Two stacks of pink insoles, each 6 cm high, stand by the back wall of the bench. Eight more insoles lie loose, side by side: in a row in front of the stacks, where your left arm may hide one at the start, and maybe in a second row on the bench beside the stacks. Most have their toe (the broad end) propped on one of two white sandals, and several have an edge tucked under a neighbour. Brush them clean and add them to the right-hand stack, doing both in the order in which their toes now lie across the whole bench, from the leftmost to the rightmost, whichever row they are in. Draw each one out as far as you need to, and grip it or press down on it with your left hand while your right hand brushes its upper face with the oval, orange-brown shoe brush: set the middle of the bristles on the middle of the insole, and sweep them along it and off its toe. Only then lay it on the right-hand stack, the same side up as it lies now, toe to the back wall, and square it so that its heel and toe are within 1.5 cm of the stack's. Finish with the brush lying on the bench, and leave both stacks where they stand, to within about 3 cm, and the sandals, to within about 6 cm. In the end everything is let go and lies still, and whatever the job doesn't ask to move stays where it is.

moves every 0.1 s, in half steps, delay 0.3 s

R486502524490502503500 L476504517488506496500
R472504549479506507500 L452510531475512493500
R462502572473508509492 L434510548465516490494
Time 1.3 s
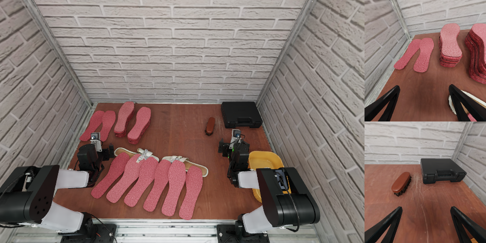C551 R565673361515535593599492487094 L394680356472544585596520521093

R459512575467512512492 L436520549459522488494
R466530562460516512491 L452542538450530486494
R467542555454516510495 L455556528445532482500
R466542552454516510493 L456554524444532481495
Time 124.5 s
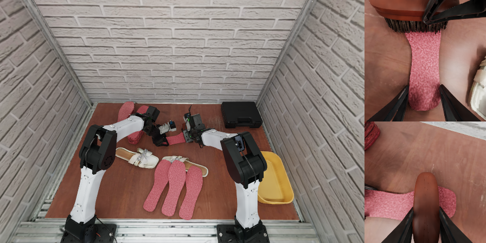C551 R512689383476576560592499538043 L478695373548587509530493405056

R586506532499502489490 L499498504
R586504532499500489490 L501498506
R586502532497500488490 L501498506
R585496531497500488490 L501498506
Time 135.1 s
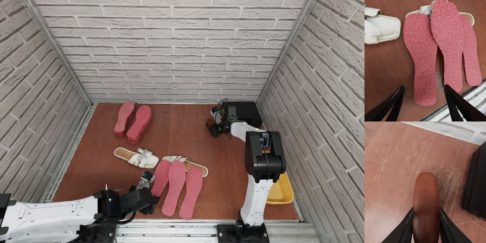C551 R547687391477579557592500538043 L467685296531584545591488460074

L490502503504494501500
L488500506504494501500
L489498507504494501500
L488498506504494501500
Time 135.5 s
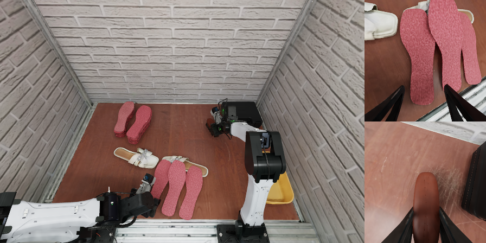C551 R547687391477579557592500538043 L467686294531584545591488460074

L489498507504494501500
L491498505
L493496502
L497496500
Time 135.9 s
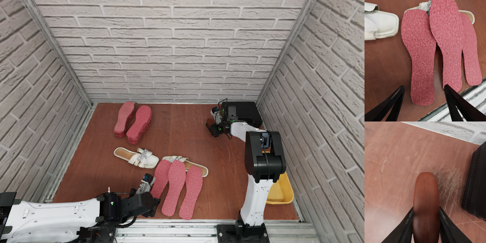C551 R547687391477579557592500538043 L467686295530583546592489461074

hold
hold
L497502498
L497502498
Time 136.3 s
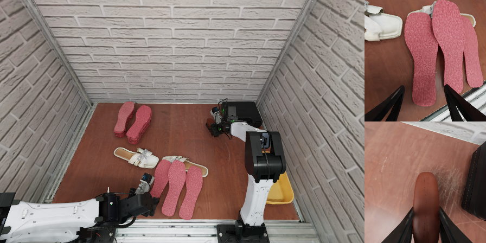C551 R547687391477579557592500538043 L467686296530582548592489463074

hold
hold
hold
hold
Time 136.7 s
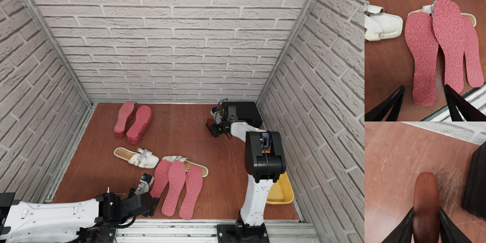C551 R547687391477579557592500538043 L466686295529583548592489463074

L497512490
L492524481
L490532474497500500500
L493532477
L506526489501496496500
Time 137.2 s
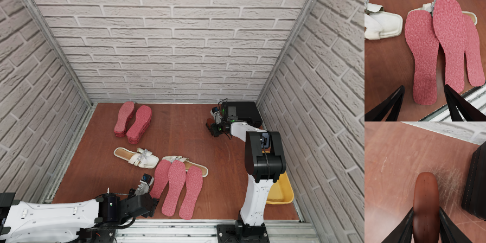C551 R547687391477579557592500538043 L465687294528583547592490462074

L511528499502494494500
L513524506502494494500
L515520507502496494500
L515510507502498494500
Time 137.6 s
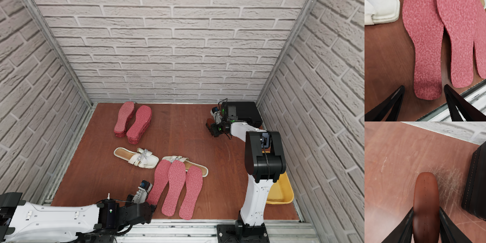C551 R547687391477579557592500538043 L463693290527585546592492461074

L512506504
L506508499
L504508498
L501508498
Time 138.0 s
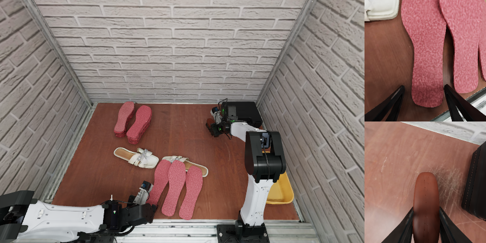C551 R547687391477579557592500538043 L464695291528583548592491463074

L501508498
L500508497497500500472
L499508494497500500472
L499506494496502499485
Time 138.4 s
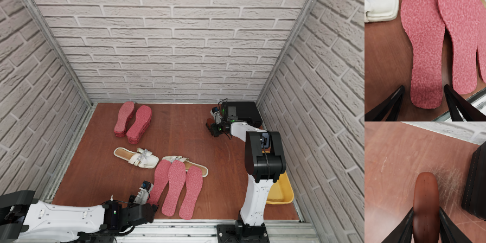C551 R547687391477579557592500538043 L465695291528583549592490463074

L499506494496502499489
L499506494494502501490
L501506493496502502490
L496502486496500502490
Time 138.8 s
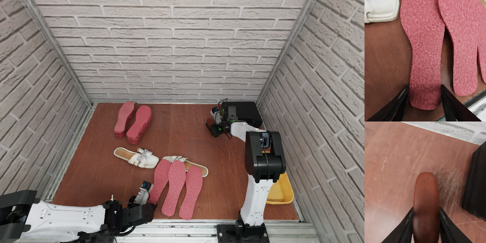C551 R547687391477579557592500538043 L465695291528582549593490463057

L490500480496496502490
L487498474496492502490
L483494474496490502490
L479492475496488502490
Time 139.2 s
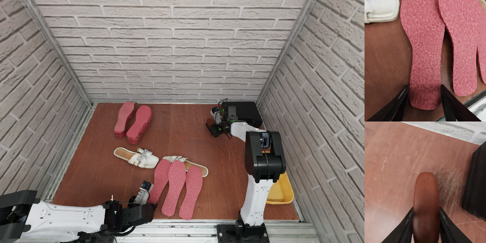C551 R547687391477579557592500538043 L465695291529582549593489464057

L476490479498486503490
L477474490499486507490
L480460500501484511490
L487434520503488515490
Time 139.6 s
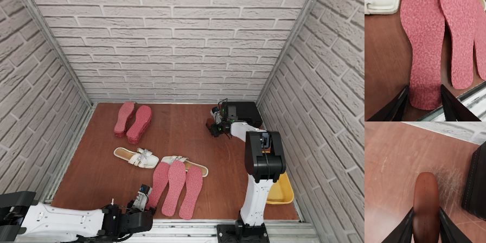C551 R547687391477579557592500538043 L464695287528582549593488466057

L494414533508490516490
L492404542510494520490
L484406546510498526490
L477434535509500525490
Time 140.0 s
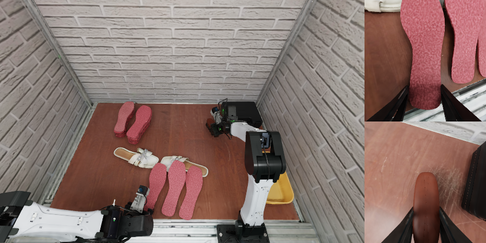C551 R547687391477579557592500538043 L463689286521585548596492472057

L477460523508502519490
L477480513506504515490
L483482512507502511490
L490480513506502505490
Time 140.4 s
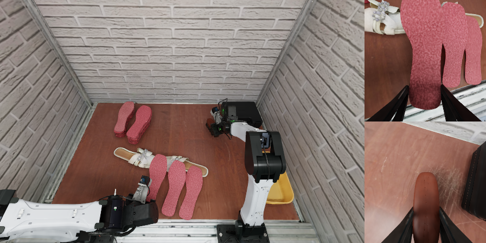C551 R547687391477579557592500538043 L464679290514586549597499474057

L496478512508500503490
L500478513507500501490
L503480510507500498490
L501488506
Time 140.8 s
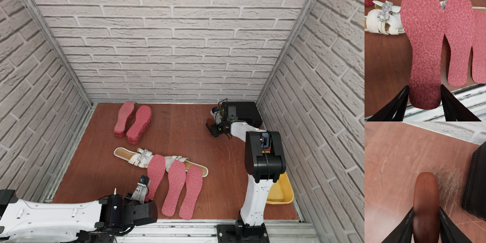C551 R547687391477579557592500538043 L461679291510586549596504473057

L499494504
hold
hold
hold
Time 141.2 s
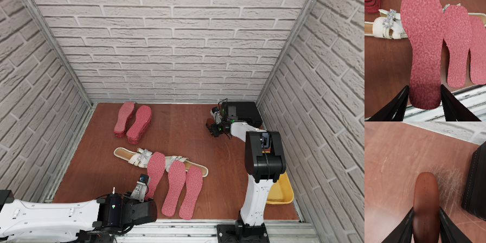C551 R547687391477579557592500538043 L461677292511585552596504473057

hold
L507494526500502503490
L511488554502506507490
L517484575503510510490
L523488574500518513490
L530494572499524512490
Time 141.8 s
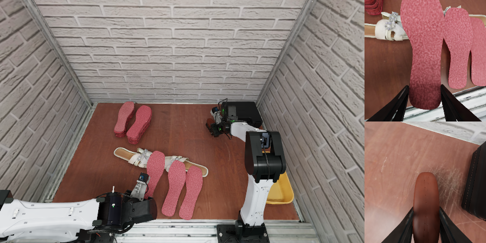C551 R547687391477579557592500538043 L461675296509584553597506475057

L536496571499526512490
L538500571497534508490
L543502572496542502490
L543504575494548498490
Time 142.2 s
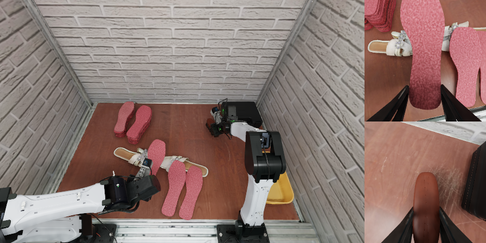C551 R547687391477579557592500538043 L461673308504584555595514473057

L550504575494552495490
L557504576495554493490
L562504577496556492490
L562504577497556490490
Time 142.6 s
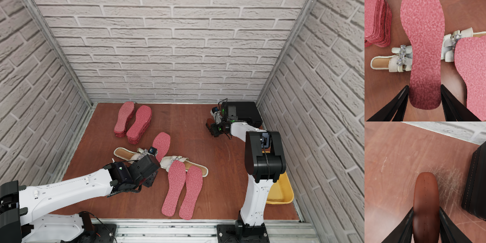C551 R547687391477579557592500538043 L462673322506585553590518461057

L561502578496556489490
L559502577497556488490
L559500577497556488490
L556502575499556489490
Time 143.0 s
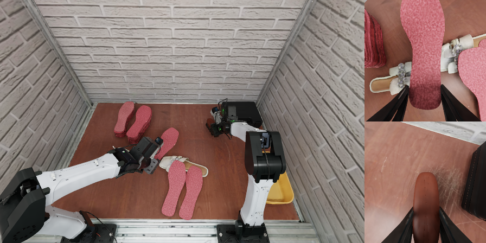C551 R547687391477579557592500538043 L465674335514587548581518444057

L557504573497556490490
L554506570496556489490
L549510567495554491490
L546520561492556491490
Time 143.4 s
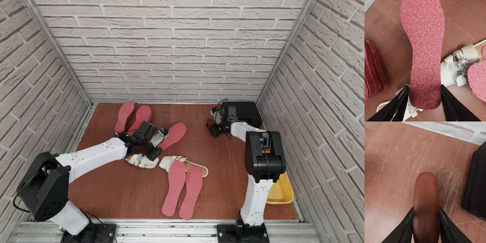C551 R547687391477579557592500538043 L470674352525587542566517427057

L545530556491560493490
L542550543488552496490
L538566532487544497490
L531584509486530499490
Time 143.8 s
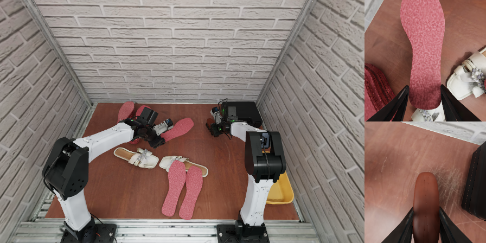C551 R547687391477579557592500538043 L474674368533587536549517414057

L528592497486520499490
L524580489488514496490
L525564491492510491490
R480482500 L527546495497508488490
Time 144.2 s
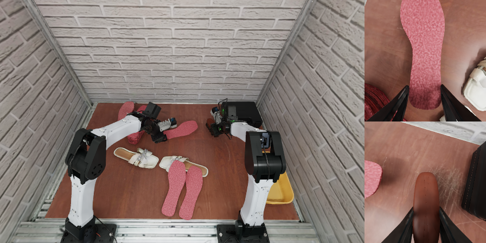C551 R547687391477579557592500538043 L475685374533590527535515408057

R460462499 L525540494497508488490
R442454495 L523536490496508489490
R427442496 L523534487493508489490
R420442495508504499490 L521530486493506489490
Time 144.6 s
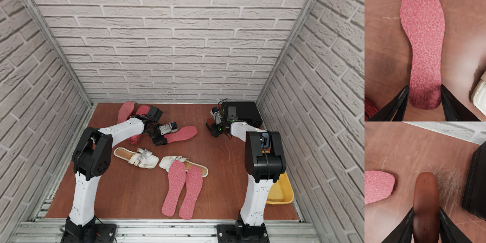C551 R547687390477580556593500538043 L476690374533591526534515407057

R424444493510506500490 L522530485493506489490
R426452490512508501490 L522528485493506489490
R429464487510508500490 L521528483493506489490
R430472483508508499490 L520524485492506491490
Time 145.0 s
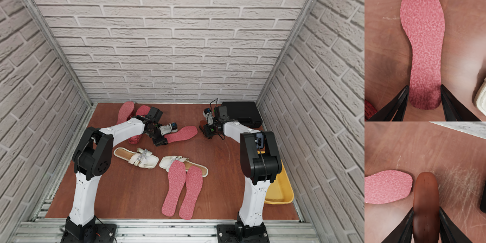C551 R535686387476581553591501540043 L476691375533591527533515407057

R428474484508508499490 L517514488493504492490
R428472484510508500490 L510508490497502495490
R429472487512508501490 L505504494
R430476486512510501490
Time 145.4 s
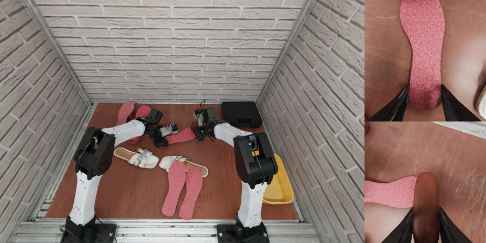C551 R522685383476582552591501541043 L477694374536590525533513406057

R433478488512510501490
R454478497512510501490
R466490498509510502490
R475500503509510502490
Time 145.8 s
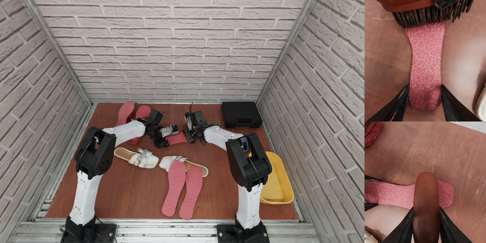C551 R508685378476581553591500541043 L478695373538589524532511406057

R476508501507508501490
R473514499507506501490
R480514500506506499490
R488518503504506498490
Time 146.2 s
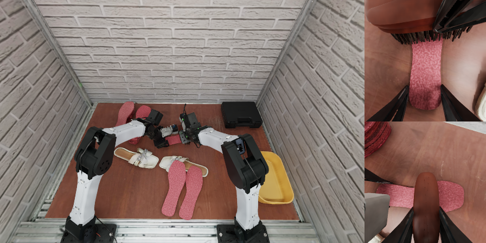C551 R503685376476580555592501540043 L478695373538589524532511406057

R492516504504506498490
R492518504506506499490
R492514504506504499490
R493516505506504499490
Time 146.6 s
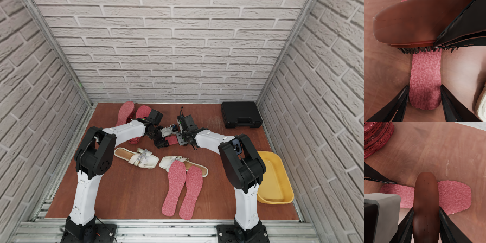C551 R501687375476580555592501540043 L478695373538589524532511406057

R494516508506504499490
R497518508504504498490
R496514505504504498490
R498514503
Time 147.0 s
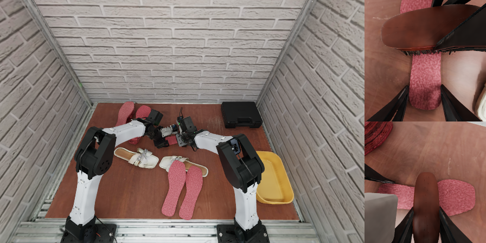C551 R500689375476580555592501539043 L478695373538589524533511406057

R499514502
R500514500
R500514500
R500514500
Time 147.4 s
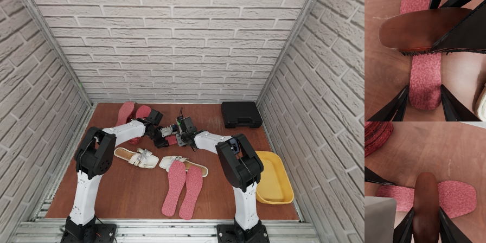C551 R500689376475579556592501539043 L478695373538589524533511406057

R500514500
R501514498
R504514495
R504514495
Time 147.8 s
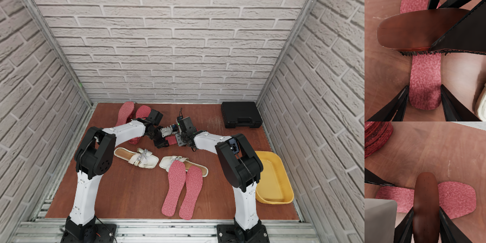C551 R499689376476578558592500538043 L478695373538589524533511406057

R505514494
R505512494
R514512498500500490490 L498496499
R522512505502500484490 L500494500
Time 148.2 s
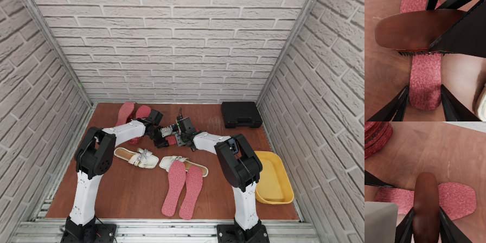C551 R499689377476577559593500537043 L478695373538589524533511406057

R539512512502500484490 L500494500
R556512519500500487490 L499494502
R568514523499500489490 L500494503
R583514530499502489490 L500494503
R597514535499506489490 L502494501
R602514535497506488490 L500494500
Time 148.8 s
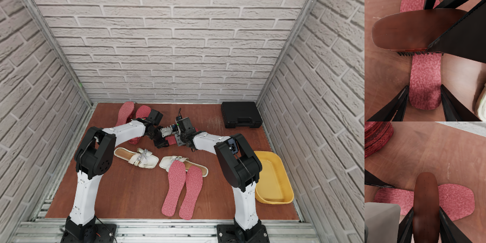C551 R499689377476577560592498540043 L478695373538589524533511406057

R599514532497506488490 L501494498
R587512525496502489490 L501496498
R575512521495498491490 L502494497
R575512521495496491490 L501496498
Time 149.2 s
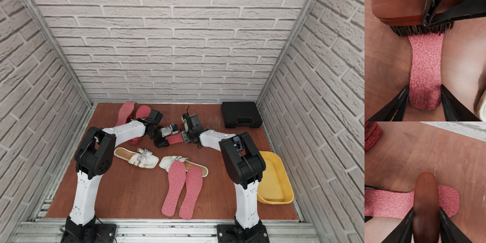C551 R511689384478576561593497537043 L478695374538589525534512407057

R577512522495498491490 L501496498
R578512523493498492490 L501496498
R580510522493498492490
R580506522492498491490
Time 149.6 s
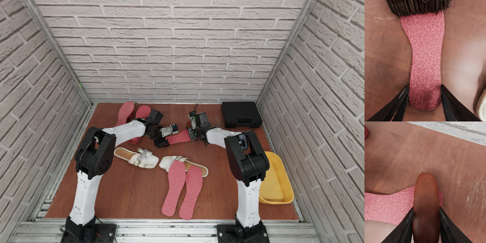C551 R518689387478576562593496537043 L478695374538589524533512406057

R581502520492498491490
R578494521493498492490
R579490503492498497490
R581486490492496501490
